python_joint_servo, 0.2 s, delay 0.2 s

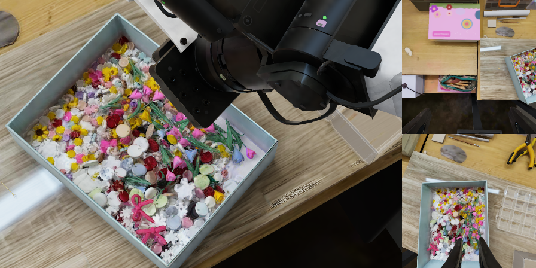R joints 29 84 63 -38 1 11, 324 -50 153, 47 24 -85, 32 -94 -9, 21. L joints 14 77 98 -84 6 11, 273 278 313, 46 2 -89, 2 -100 -1, 95. Camera 58 74 844, 27 -15 -95, -50 -87 0
right.servo_j([0.513, 1.461, 1.104, -0.658, 0.019, 0.198])
right.gripper.move(0.021)
left.servo_j([0.243, 1.344, 1.709, -1.470, 0.101, 0.196])
left.gripper.move(0.095)

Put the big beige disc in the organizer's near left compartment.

right.servo_j([0.591, 1.609, 1.061, -0.441, 0.027, 0.226])
